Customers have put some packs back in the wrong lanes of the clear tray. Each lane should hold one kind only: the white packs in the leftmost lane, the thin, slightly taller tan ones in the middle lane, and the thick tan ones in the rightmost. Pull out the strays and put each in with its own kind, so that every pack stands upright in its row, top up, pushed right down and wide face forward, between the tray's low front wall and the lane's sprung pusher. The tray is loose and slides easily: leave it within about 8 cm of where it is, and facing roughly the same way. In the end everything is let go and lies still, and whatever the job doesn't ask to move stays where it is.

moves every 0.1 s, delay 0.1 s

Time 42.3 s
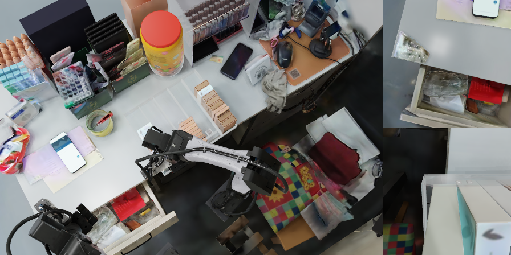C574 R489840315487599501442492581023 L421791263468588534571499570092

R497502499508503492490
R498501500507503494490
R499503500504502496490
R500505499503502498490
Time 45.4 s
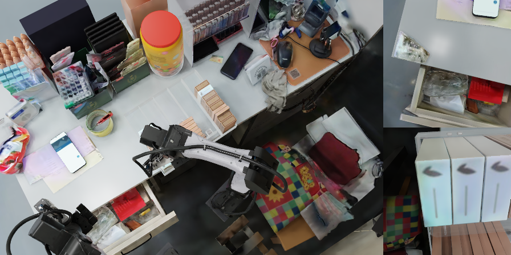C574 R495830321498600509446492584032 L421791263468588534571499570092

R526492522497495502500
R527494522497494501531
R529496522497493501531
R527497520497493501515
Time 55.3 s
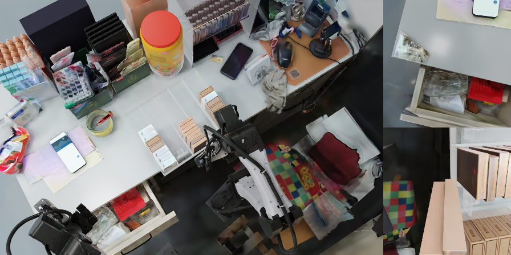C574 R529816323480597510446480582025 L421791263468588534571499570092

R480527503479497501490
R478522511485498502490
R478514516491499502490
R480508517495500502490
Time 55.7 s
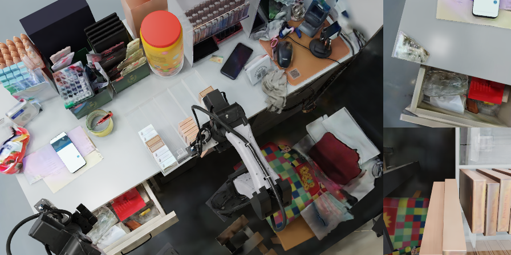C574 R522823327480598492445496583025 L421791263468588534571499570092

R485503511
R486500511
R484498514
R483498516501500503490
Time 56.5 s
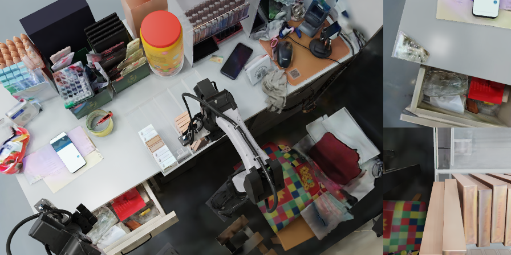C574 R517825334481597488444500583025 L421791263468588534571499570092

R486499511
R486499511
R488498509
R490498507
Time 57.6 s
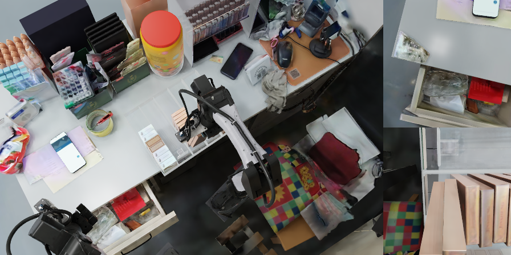C574 R514825338480597489444498583025 L421791263468588534571499570092

R495499501
R497499500
R497500500
R497503499
R498505498
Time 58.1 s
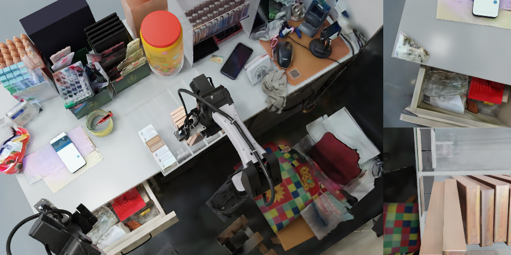C574 R514825338480597489445498583025 L421791263468588534571499570092

R499508497
R500511494
R502514492
R503516490497499499490
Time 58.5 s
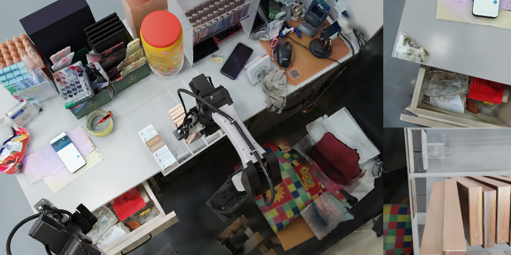C574 R513826339478597491445495583025 L421791263468588534571499570092

R504515490
R504515490
R505513490
R506510491
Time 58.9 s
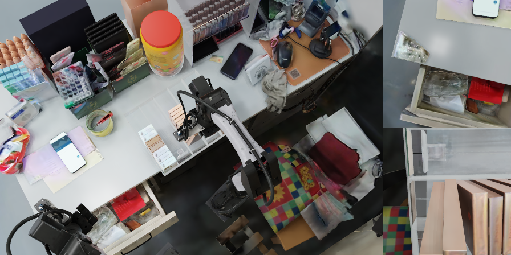C574 R512829339478597490445496583025 L421791263468588534571499570092

R508507493
R510506495
R512505497
R513505498
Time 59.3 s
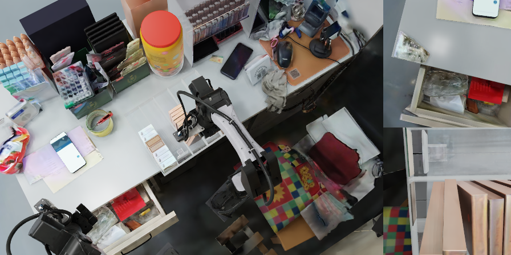C574 R513830339478597490445496583025 L421791263468588534571499570092

R514505500
R514504501498499498490
R513504500498499498490
R513504500498499498490
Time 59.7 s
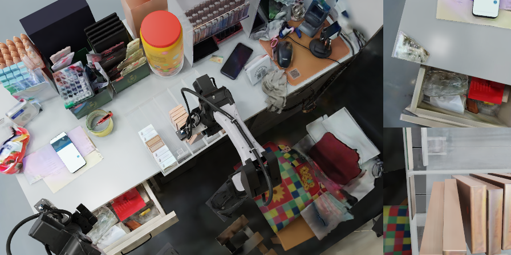C574 R514830340477597490445495583025 L421791263468588534571499570092

R514504502498499497490
R514504502499499496490
R515506500500500496490
R515508498501500496490
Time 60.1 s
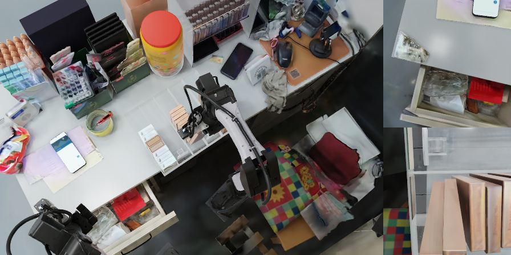C574 R515830340475596488445496583025 L421791263468588534571499570092

R516511496502500496490
R517513494503500496490
R517513493503500496490
R515512492503500494490
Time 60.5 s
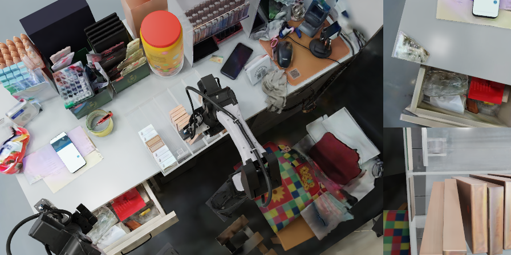C574 R515831340473596490445493583025 L421791263468588534571499570092

R514512490504501492490
R513512489505501490490
R513512488505501488490
R513512488505502487490
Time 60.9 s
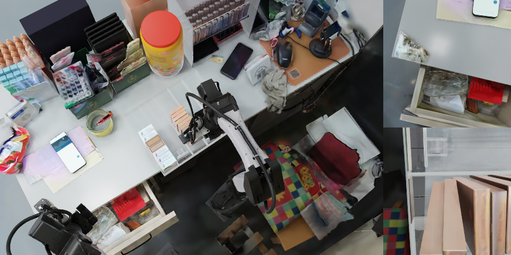C574 R515832339473596495444489582025 L421791263468588534571499570092

R514513488504503487490
R514512488504504487490
R513512489504504488490
R512512489505503488490
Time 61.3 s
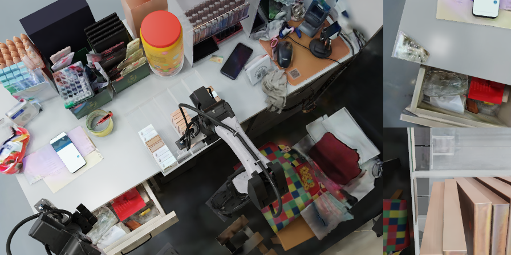C574 R514833336480598500443489581025 L421791263468588534571499570092

R511512490505503488490
R511511490505503488490
R510510490505504489490
R511510490505504490490
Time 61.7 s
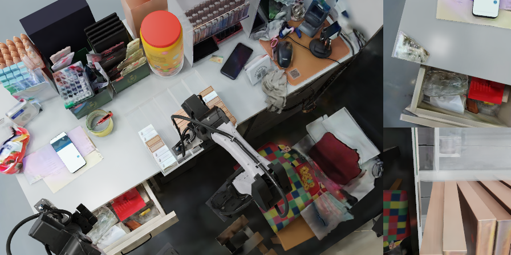C574 R513834334487599505442488581025 L421791263468588534571499570092

R511512492503504492490
R511514492502503493490
R510515492501503494490
R510513492500502495490
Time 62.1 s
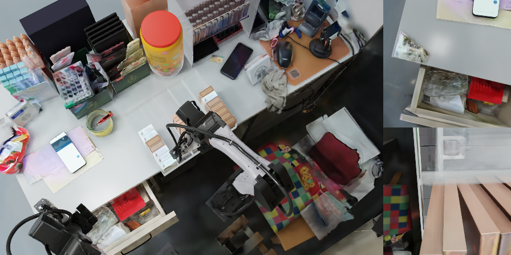C574 R513835332491599509443488581025 L421791263468588534571499570092

R511511494500502496490
R511509494500501496490
R511508494500501496490
R511507494500501496490
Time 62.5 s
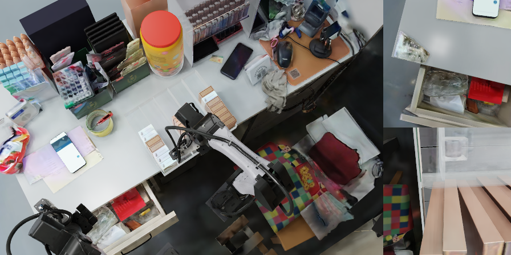C574 R513836332492599509444488582025 L421791263468588534571499570092

R511507495500501496490
R511507495500500496490
R511507495500500496490
R511507495500500496490
R511507495500500496490
R511507495500500496490
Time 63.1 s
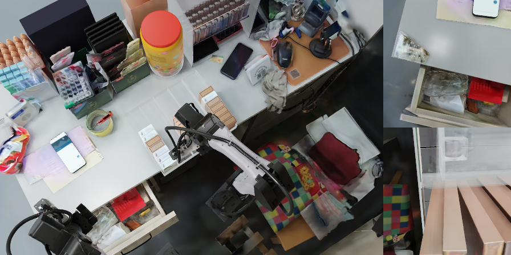C574 R513837331492599509444488582025 L421791263468588534571499570092

R509506496500500496490
R507504498500500497490
R506504498
R506503498
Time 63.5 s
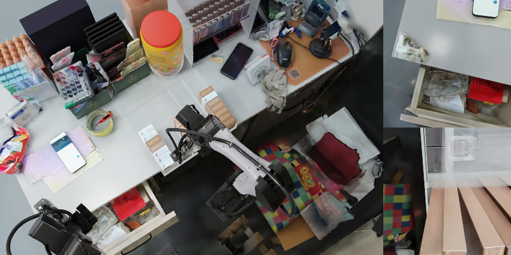C574 R514837331493599509444488582025 L421791263468588534571499570092

R506503498
R506503498
R506503498
R506503499
R505503499
R505503499
R505503499
R505503499
R504503499
R504503499
R504503500
R504503500500501498514
R504503500500501498511
R504503499499501498508
hold
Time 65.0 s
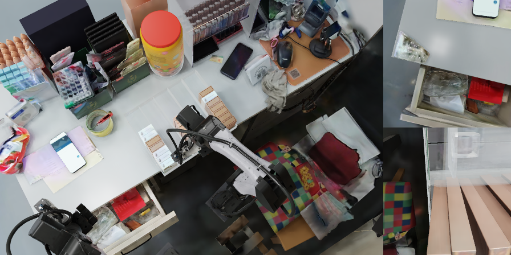C574 R514838331494599510444489582035 L421791263468588534571499570092

hold
hold
R498491500500500501500
R496481501500500503500
R495469506501503503500
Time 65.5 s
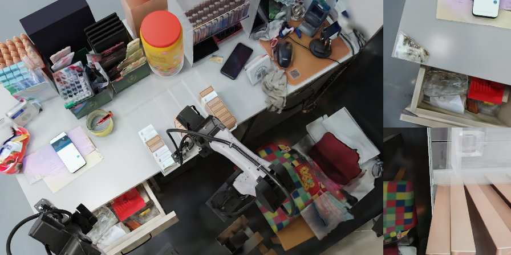C574 R516838329496600508443492582035 L421791263468588534571499570092

R493460513502506504500
R493470520502512504500
R494484526501518504500
R497493528499521503500
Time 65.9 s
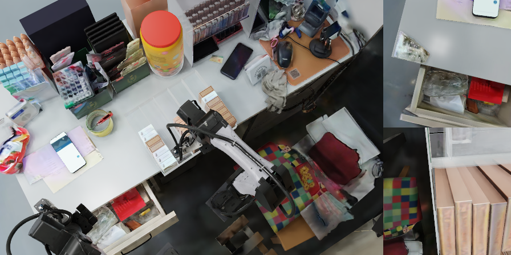C574 R516830332496600508449491586035 L421791263468588534571499570092

R498493529499522503500
R497492529500523504540
R497492529501523504540
R497492529501524504533
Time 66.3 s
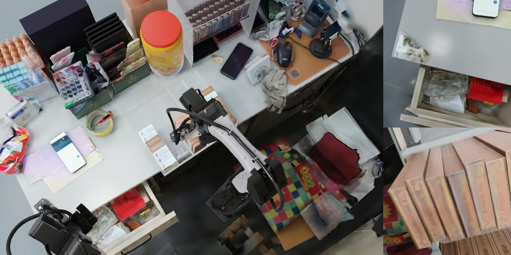C574 R518830339499600506470494595065 L421791263468588534571499570092

R497493530500524504516
R497493531500524503507
R497493530500524503500
R498493529500524503500
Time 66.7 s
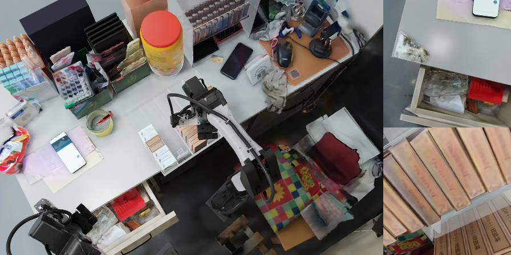C574 R519830346500600505493495600089 L421791263468588534571499570092

R500494528500524503500
R500494529500524503500
R500494529500524503500
R499494529500525503500
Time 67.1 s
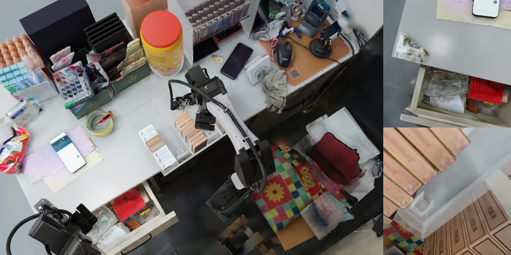C574 R520829355501600503520497598089 L421791263468588534571499570092

R499495529500525503500
R499495529500525503500
R500495530500525503500
R500495530500525503500
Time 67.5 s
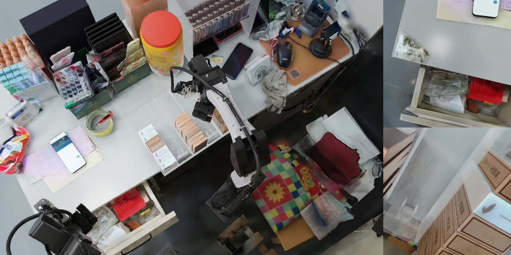C574 R521829361502600501540498592089 L421791263468588534571499570092

R500496530500525503500
R499497530500525503500
R499497530500525503500
R498508523500519503500
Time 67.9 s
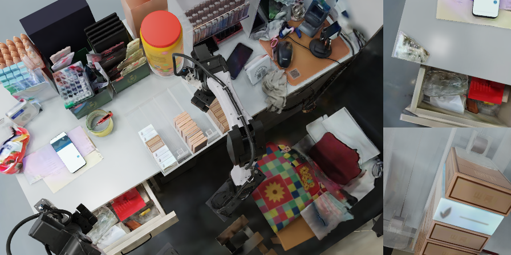C574 R523829368503600499561499580089 L421791263468588534571499570092

R498517516501513503500
R497521511500508503500
R499523504498506502500
R499521503498504502500
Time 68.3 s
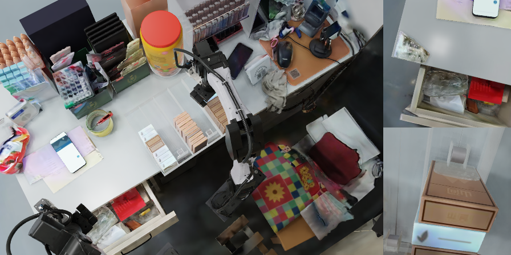C574 R523833372503600500570498571089 L421791263468588534571499570092

R499518503498503502500
R498516503498503503500
R498513504498502503500
R498513503498502502500
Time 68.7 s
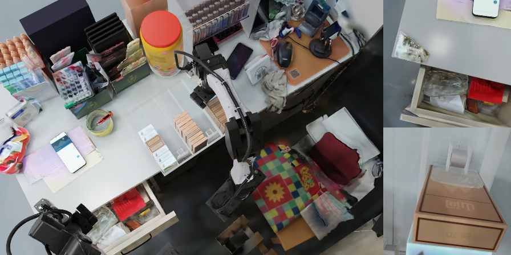C574 R523837372503600499571498570089 L421791263468588534571499570092

R498514504499502502500
R498510504
R497505504500500502500
R497503504
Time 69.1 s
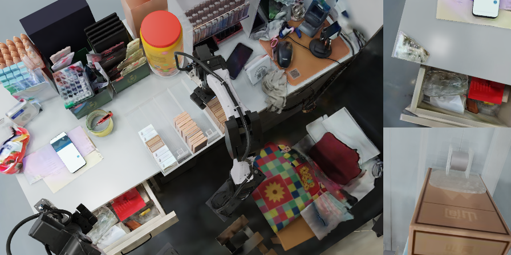C574 R523840372503600499572499570089 L421791263468588534571499570092

R497503504
R497503504
R497503504
R497503504
R498503502
R499503502
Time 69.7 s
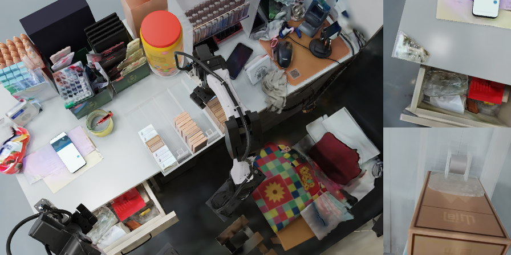C574 R523840373502600500572498570089 L421791263468588534571499570092

R499502501
R500502501
hold
hold
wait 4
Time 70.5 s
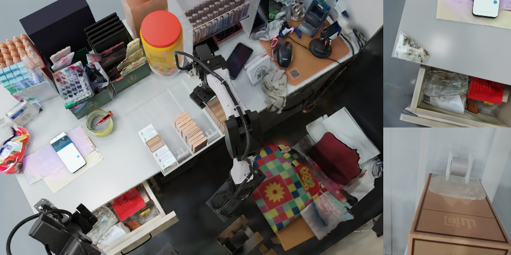C574 R523840373501600500572499569089 L421791263468588534571499570092

hold
hold
hold
R500500500500500500460
R500500500500500500460
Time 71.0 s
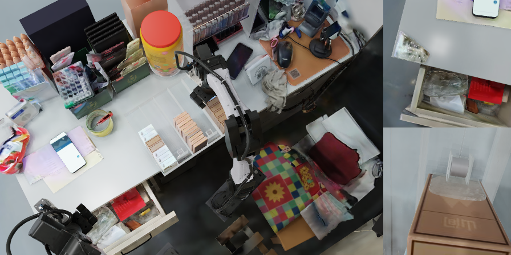C574 R523840373501600499572500569078 L421791263468588534571499570092

R500500500500500500460
R500500500500500500460
R500500500500500500460
R499500500500500500460
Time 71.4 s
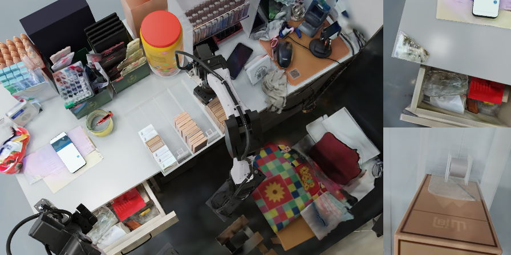C574 R523840373501600499572500569056 L421791263468588534571499570092

R499493503499500501490
R499487506498500502490
R498476508
R496465508
R496466507503500502490
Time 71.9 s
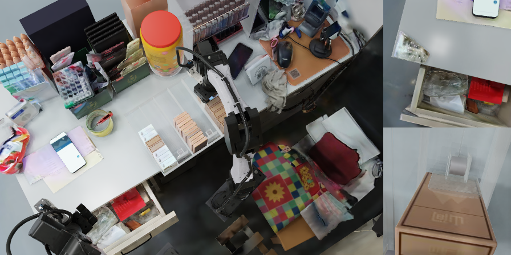C574 R523838374500600496572503569056 L421791263468588534571499570092

R496473507503500501490
R497483504503500501490
R497488504504500501490
R498490503504500500490
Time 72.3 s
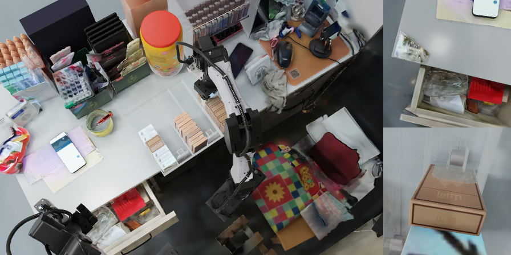C574 R523832374500600495572503569056 L421791263468588534571499570092

R498490503504500500490
R498490503504500500490
R498490503504500500490
R498490503504500500490
R498490503504500500490
R499490503504500500490
R499490503504500500490
R499490503504500501490
R499490503504500501490
R499490503504500501490
R499490503504500500490
R499490503504500500490
R499491503504500501490
R499492502503500501490
R499492502503500501490
R499492502503500501490
R499492502503500501490
R499492502503500501490
R499493502
